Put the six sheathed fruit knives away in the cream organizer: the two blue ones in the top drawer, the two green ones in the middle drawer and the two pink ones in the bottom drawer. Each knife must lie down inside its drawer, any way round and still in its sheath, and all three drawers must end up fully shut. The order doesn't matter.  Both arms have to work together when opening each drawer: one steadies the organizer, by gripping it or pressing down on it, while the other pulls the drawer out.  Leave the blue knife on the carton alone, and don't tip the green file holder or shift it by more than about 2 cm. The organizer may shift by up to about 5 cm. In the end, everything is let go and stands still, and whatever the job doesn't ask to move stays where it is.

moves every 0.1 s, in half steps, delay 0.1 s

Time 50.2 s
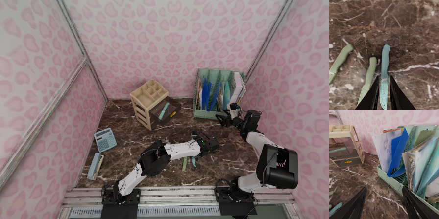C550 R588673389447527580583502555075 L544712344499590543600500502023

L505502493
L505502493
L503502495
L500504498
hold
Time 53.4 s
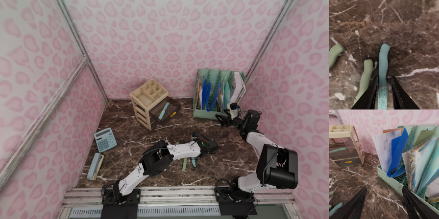C550 R588673389447527580583502555075 L544718345499590543600501500017

L500500500500500498484
L500500500500500500484
L498500498500500500484
L497472495
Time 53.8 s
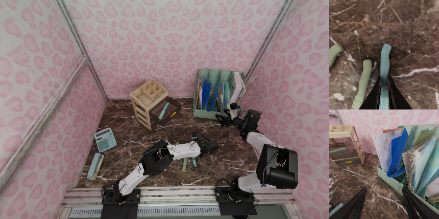C550 R588673389447527580583502555075 L545718345500590543600500500017

L496444491
L484410502502500500490
L471380508505502497490
L450354523509504496490
L435338537511504493490
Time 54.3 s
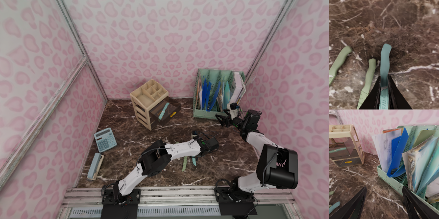C550 R588673389447527580583502555075 L543711345499590543600501499017

L424342544514506497490
L417356543513508501490
L416366537511510504490
L418368537513510505490
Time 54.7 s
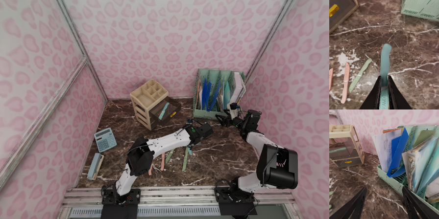C550 R588673389447527580583502555075 L532687354504588548600496498017

L420358538515510503490
L425348539516510498490
L422346538516510498490
L422350536514510499490
